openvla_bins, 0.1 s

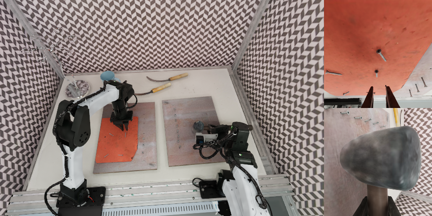R 224 95 799, -32 -34 88, -2 -93 -37, 24. L -189 104 868, 5 78 62, 100 -7 1, 17. Camera 847, -1 -54 -84

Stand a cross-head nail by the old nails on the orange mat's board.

127 128 128 128 128 128 0 128 128 128 128 128 128 43
